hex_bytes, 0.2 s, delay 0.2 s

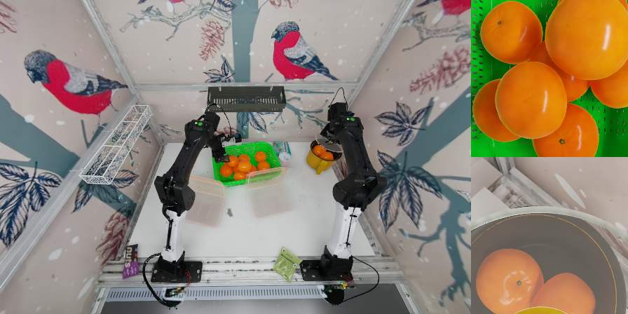R 497 556 586, 51 73 46, 67 0 -74, 17. L -52 588 516, 40 88 25, 18 19 -97, 91. Camera 804, -1 77 64, 100 1 0

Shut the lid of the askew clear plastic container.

7E37F78278007FD7FEE337FC7FA7FD8067FD7F603D
